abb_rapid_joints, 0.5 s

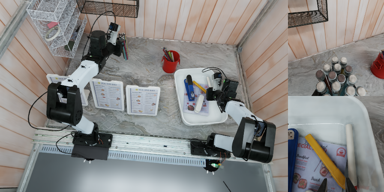R joints -7 71 27 -3 -10 -10, 319 -314 71, 69 9 -71, 13 -99 -1, 25. L joints -7 85 61 5 18 5, 459 196 259, 85 -41 -33, -43 -90 1, 31. Camera -188 38 921, 46 2 -89, 8 -100 2
T_ROB_R: MoveAbsJ [-7.3,70.8,27.2,-2.7,-10.1,-10.5], vmax, fine, tool0;
T_ROB_R: g_MoveTo 24.8;
T_ROB_L: MoveAbsJ [-6.6,85.0,61.0,4.8,17.8,4.7], vmax, fine, tool0;
T_ROB_L: g_MoveTo 31.0;

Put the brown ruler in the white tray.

T_ROB_R: MoveAbsJ [-5.9,67.8,35.8,-14.4,-10.7,-11.1], vmax, fine, tool0;
T_ROB_R: g_MoveTo 23.9;
T_ROB_L: g_MoveTo 0.0;
